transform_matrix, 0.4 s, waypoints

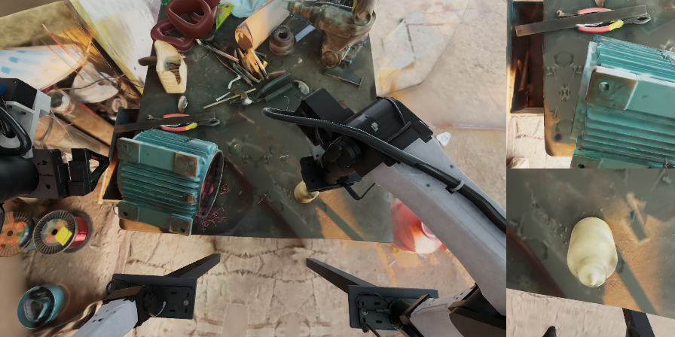R 293 -84 173, -1 -1 -100, 23 -97 1, 39. L 276 351 319, 48 -2 -88, -1 -100 2, 92. Camera 175 47 669, 27 3 -96, 4 -100 -2
right matrix: 0.972 0.235 -0.005 0.293 0.235 -0.972 -0.007 -0.084 -0.007 0.006 -1.000 0.173; gripper: 0.039
left matrix: 0.878 -0.009 0.478 0.276 0.001 -1.000 -0.022 0.351 0.478 0.020 -0.878 0.319; gripper: 0.092

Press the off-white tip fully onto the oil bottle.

done
